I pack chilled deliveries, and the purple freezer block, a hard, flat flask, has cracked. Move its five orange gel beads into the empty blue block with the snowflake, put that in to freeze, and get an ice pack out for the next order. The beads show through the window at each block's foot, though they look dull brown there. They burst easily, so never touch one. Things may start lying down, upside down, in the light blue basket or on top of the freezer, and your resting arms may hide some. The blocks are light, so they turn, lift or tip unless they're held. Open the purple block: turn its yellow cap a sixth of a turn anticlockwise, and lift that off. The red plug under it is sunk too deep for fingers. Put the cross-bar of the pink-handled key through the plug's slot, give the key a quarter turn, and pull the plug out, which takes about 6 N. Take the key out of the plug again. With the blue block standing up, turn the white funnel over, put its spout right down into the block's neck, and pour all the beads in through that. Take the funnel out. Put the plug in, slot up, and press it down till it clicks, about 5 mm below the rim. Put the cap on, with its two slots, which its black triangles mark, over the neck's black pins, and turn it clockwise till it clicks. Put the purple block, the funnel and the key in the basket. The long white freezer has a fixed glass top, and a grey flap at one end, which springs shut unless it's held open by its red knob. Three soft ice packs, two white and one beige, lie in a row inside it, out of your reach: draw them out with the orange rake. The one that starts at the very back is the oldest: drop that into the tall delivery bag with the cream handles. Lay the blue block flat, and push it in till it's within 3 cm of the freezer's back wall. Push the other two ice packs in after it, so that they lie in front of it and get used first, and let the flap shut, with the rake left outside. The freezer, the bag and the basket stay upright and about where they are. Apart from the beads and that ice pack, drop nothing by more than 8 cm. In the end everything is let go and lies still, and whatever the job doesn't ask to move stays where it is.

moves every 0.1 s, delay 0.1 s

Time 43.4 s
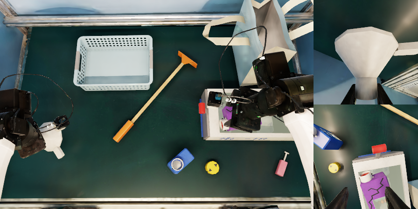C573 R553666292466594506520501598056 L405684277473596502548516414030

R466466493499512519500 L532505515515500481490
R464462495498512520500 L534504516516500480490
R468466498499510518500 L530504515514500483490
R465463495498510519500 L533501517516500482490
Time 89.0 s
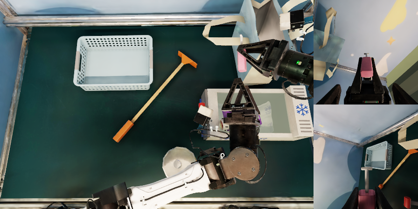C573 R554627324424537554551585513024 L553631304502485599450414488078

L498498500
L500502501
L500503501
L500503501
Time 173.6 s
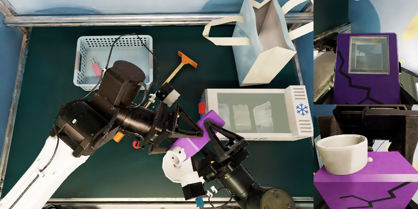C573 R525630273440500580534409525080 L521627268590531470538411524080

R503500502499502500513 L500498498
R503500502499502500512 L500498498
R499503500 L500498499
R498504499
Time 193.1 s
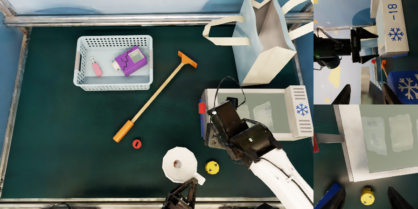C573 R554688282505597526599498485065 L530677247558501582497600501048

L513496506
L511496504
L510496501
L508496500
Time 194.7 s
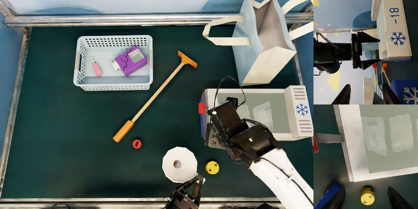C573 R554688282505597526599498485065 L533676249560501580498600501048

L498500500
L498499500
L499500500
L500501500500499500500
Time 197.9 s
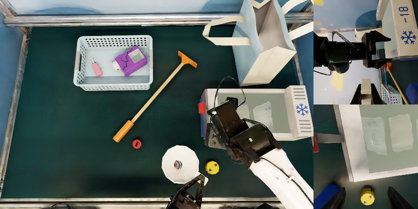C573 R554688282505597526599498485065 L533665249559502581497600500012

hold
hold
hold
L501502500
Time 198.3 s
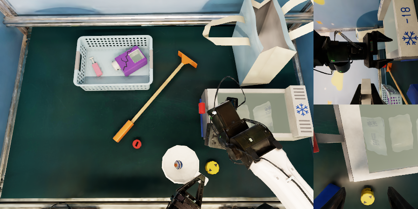C573 R554688282505597526599498485065 L533664249559501581498600500012

L500503500
L500503500
L499502510499500502490
L497500519499500503490
L494498532498500505490
L492494540497500506490
L493490538497501506490
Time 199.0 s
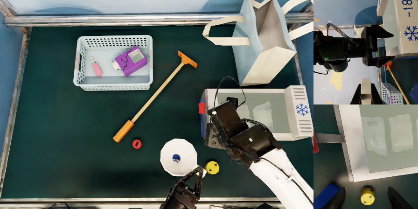C573 R554688282505597526599498485065 L532665257557503582496600499012

L494490537496502506490
L494495535495504508490
L493499535495504509490
L491500536494503509490
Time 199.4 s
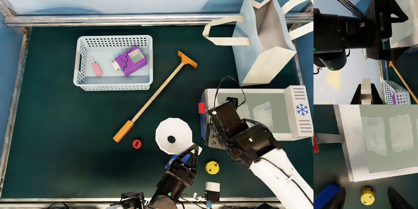C573 R554688282505597526599498485065 L529661271554507584493600496012

L491499535493503508490
L491499534493503508490
L490502535492503508490
L489506535491503509490
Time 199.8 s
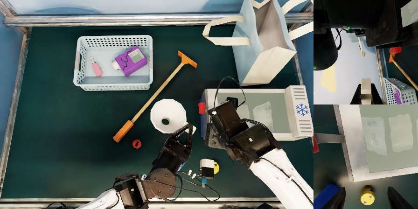C573 R554688282505597526599498485065 L525660285552515584487599491012

L489510535490503509490
L488512535488503509490
L488514535487503508490
L488518534486502509490
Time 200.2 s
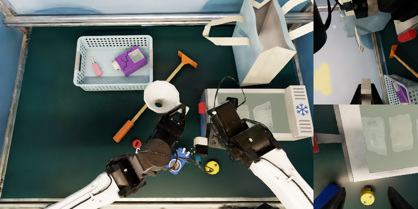C573 R554688282505597526599498485065 L520657298550522584483597484012

R494499502500496500500 L486522533485502508490
R489499503500492500500 L485524533485502508490
R485499504500489500500 L484523531485501507490
R478498508500486501500 L482523532484501506490
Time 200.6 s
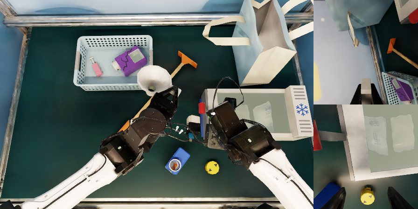C573 R553688281505597526599498488065 L515658312547532582480594474012

R472498512501484501500 L481523531483501505490
R469498514501483501500 L481523529483500505490
R467499512501482501500 L479525528482500504490
R467500511500481501500 L479527526481500503490
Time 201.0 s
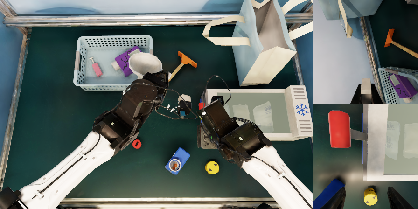C573 R546688283501597526600498503065 L508660324543542580479591463012

R469500509500482502500 L480527523482500503490
R468501508500481502500 L477529523481499502490
R467501507500480502500 L477530522480499501490
R468501507500481501500 L479528518482499500490
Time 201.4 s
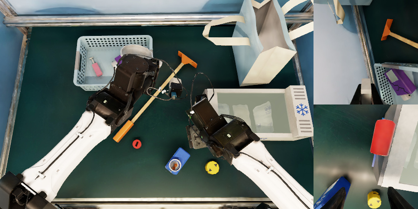C573 R538688284497597525598498521065 L501663335540552575480585452012

R466501507500480501500 L476529518481498499490
R465502505500479501500 L475531517480498498490
R468502505500482501500 L479529514482499498490
R466503503500481502500 L476531514481498497490
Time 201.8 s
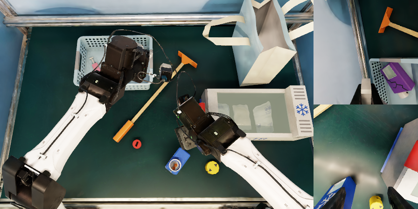C573 R529689285493597524592497539065 L493666345538560571484579441012

R465503502500480502500 L475533513480498497490
R468503502500482502500 L480530510482498497490
R465504501500480502500 L477532510481497496490
R463504500500479502500 L475535509480497495490
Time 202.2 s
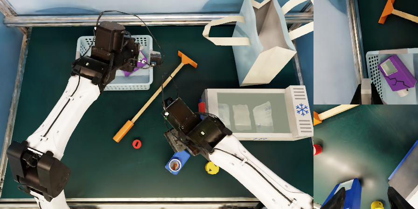C573 R521689284489597522584498555065 L485671353536566565490573432012

R467504501500482502500 L481530506482498495490
R464505498500480502500 L476533507481497494490
R462506497500479502500 L474535506480496493490
R468505498500482502500 L481530502483498493490
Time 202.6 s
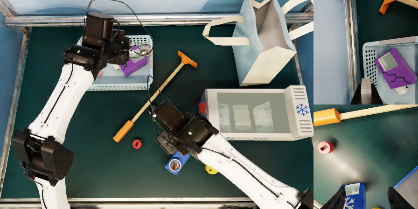C573 R512690283485597519572498569065 L478676360536571560498565424012

R465506495500480502500 L478534501482498493490
R462507494500478502500 L477536500482498493490
R455508491500475503500 L476532504483498491490
R454510488500474503500 L474530502483497491490
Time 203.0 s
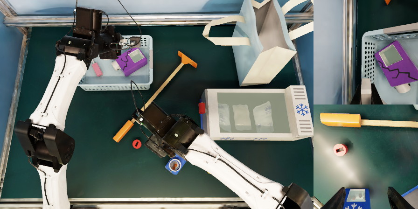C573 R502692281481597516557497582065 L470681365538574555506558419012

R466509491499480503500 L482526495485498493490
R471511494499484502500 L491528492488500494490
R474512496499487502500 L499531489490501495490
R475514497499488502500 L502532492491502495490
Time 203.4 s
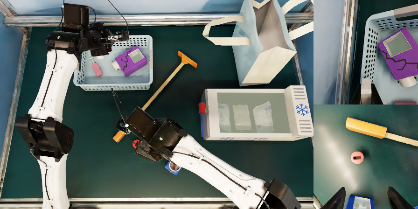C573 R493694277478597512540498591065 L462684369539575553513553416012

R480516496498491502500 L504535491492502496490
R485515498498494502500 L503528492494502497490
R488513499498496502500 L502529491494502497490
R489513499498497501500 L502522491495502497490
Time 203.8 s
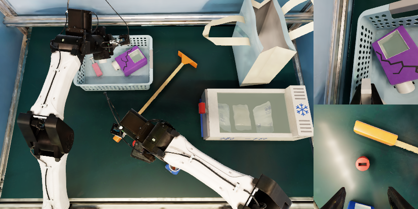C573 R490697276477597510534498594065 L462692368540577550513549414012

R490515498497497500500 L502515493496502497490
R492515497497497500500 L502510493497502497490
R492511498497497501500 L502510493497502497490
R492508499498498502500 L502514492496501498490
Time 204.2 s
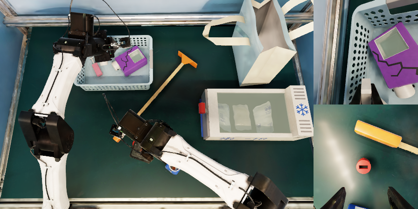C573 R489700276478597509532498595065 L463695368540577550513549414012

R493507499498498501500 L501512491496501498490
R494507499 L501509491496501498490
R494507498 L501506491496502498490
R495506499 L501504491496502498490
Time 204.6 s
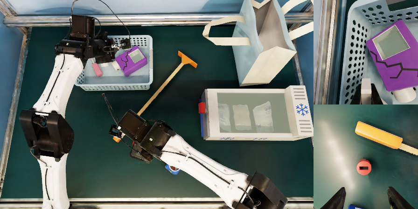C573 R489700276477597509532499595065 L463698368540577549513548413012

R495503499 L501503491496502498490
R496499500 L502503491496502498490
R497498501 L501504492496502498490
R498498501 L500504492496501499490
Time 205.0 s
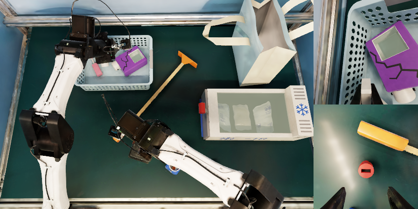C573 R487702276477597507531500595065 L463698368542577549513548413012

L499504493497501499490
L499503495
L499499497
L500494500
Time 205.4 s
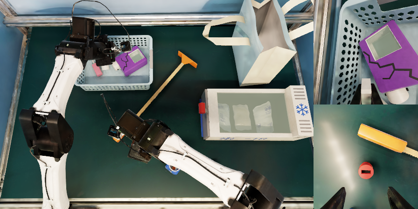C573 R487701276476597507530500595065 L463700366543578545513544411012

L500493501
L500493501
L500493502
L500494501
L500495501
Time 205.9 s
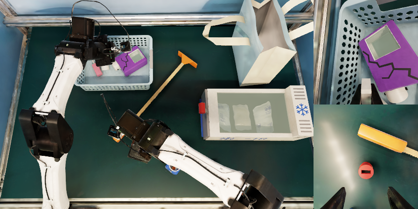C573 R487701276476597507530500595065 L463700366543578545513544411012

L500496501
L500498501
hold
L500502501
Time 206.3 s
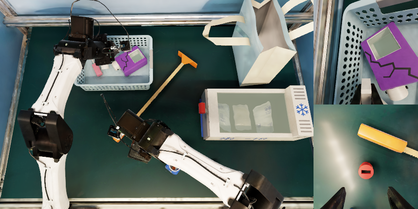C573 R487701276476597507530500595065 L463698366543578546513545412012

L500502501
L500502501
L500502501
L500502501
hold
R495507502 L500502501500500500526
R490514503500500501500 L500502501500500500526
R488525503 L500502501500500500520
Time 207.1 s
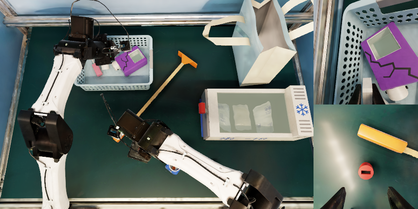C573 R487702276476597507530500595065 L463698366543578546513545412026

R487532503500500501500
R489528502 L497498495498500500500
R493523501 L494494489497500501500
R497514500 L492486486
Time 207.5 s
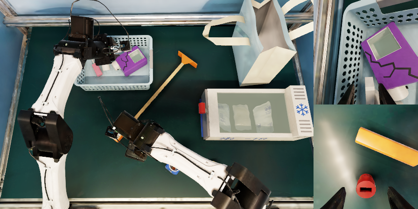C573 R483710277477597506529501596065 L463698366543578546513545412036

R497506500 L491480485
R499504500 L492476486
R500504499 L494478487
R501505498 L497485489
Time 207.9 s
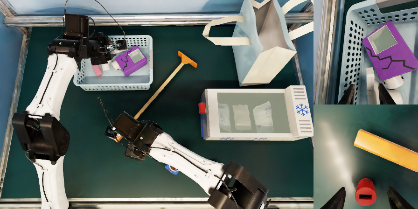C573 R482712277476597507529500596065 L460694364542578546513545412036

R501505498 L498487491499500499500
R501504498 L499487493
L499484494
L498484494
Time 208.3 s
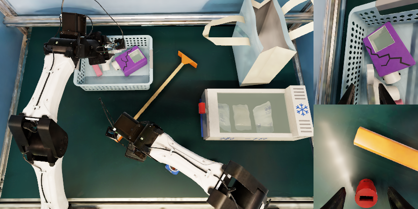C573 R483713277476597507530500595065 L459691363542578546513545412036

L498485494500500500500
L498483495
L499483496
L499485496
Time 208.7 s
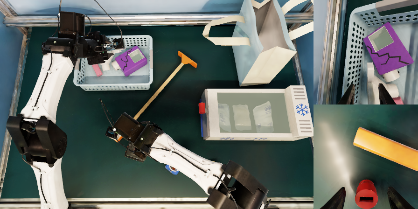C573 R483713277476597507530501595065 L459690362542578546513545411036

L500487497
L499488497
L499488497
L500488497
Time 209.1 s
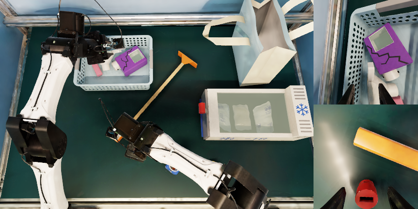C573 R483713277476597507530501595065 L459689362542578546513545411036

L500488498
L500491498
L500496499
hold
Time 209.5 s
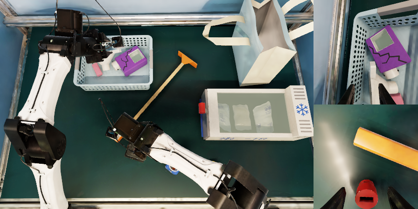C573 R483713277476597507530501595065 L459685362542578547513546412036

L500505499
L500505500
L500505500
L500505500
L500504500
L500504500
L500505500
L500504500
L500504500
L500504500
L500504500
L500504500
L500504500
L500504500
L500504500
R500500500500500500460 L504508493494498497540
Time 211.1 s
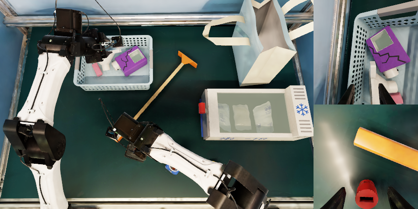C573 R483713277476597507530501595065 L459685361542578547513546412036

R500500500500500499460 L508512485489495494540
R500500500500500500460 L514510476483492490538
R500500500500500500470 L519505469480489488517
R500499501501500500470 L522494466479487486509
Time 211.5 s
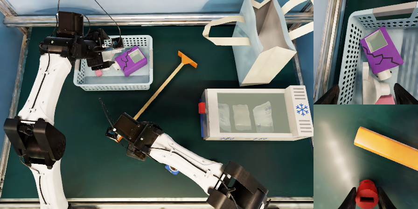C573 R483713277476597507530501595031 L460689358544580541519536409087

R500500501501500500470 L522486465479486485500
L524479464479486486500
L524476464480485486500
R499485501 L523479463479485487500
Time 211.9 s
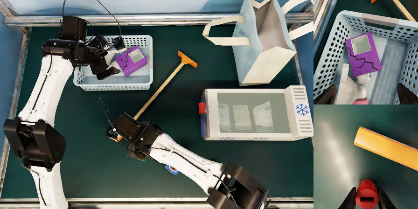C573 R483713277476597507530501595031 L464690350549581531535514407092

R499471502501500501490 L523482462477485488500
R503457500501499501490 L521484465478485489500
R506446499502498503490 L520486466478486490500
R508448498503497503490 L517487471482488492500
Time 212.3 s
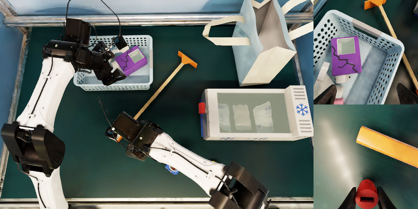C573 R483709276478597506530501595031 L469688342554581522548491413092

R517451494502496502490 L516486473484489493500
R524457491500496500490 L516485473484490494500
R530462488499496499490 L516485473484490494500
R533462485499495499490 L516485473484490495500
